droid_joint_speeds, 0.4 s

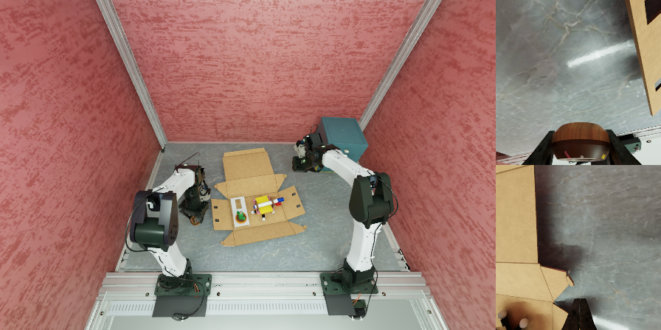R joints 13 116 94 -41 -13 9, 474 -158 112, 38 31 -87, 18 -95 -26, 0. L joints -4 98 66 -73 0 16, 230 287 73, -27 3 -96, -34 -94 7, 49. Camera -130 85 869, 64 -2 -77, -1 -100 2

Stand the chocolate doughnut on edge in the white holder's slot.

[0.00, 0.00, 0.00, 0.00, 0.00, 0.00, 1.00, -0.02, -0.17, 0.04, 0.07, 0.24, 0.25, 0.49]
